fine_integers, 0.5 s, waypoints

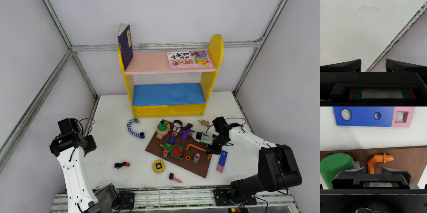R 235 -222 50, 2 26 -96, -88 46 11, 32. L 197 415 219, 36 22 -91, -47 88 3, 38. Camera -118 62 877, 65 -1 -76, -3 -100 -2
23538,-22155,5031,-15190,25538,3266,3232,19692,41482,21947,-6576,26421,1859,3819

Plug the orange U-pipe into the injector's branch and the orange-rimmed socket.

24261,-21457,3088,-15084,25358,3128,3211,19676,41474,21939,-6578,26429,1857,3752
